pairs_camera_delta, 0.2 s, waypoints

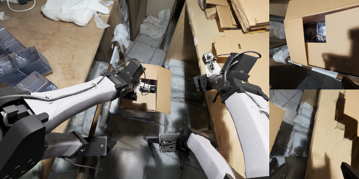R 349 -56 534, 32 -23 92, 88 -28 -38, 92. L 4 -23 593, 26 -4 96, -16 98 9, 91. Camera 602, 2 -40 -92

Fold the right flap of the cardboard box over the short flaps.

R: position x=+19 y=-15 z=-8 rotation rx=-1.5 ry=-6.4 rz=+2.8 | L: position x=+32 y=+18 z=+10 rotation rx=+0.5 ry=-2.0 rz=-1.7 grip=+1
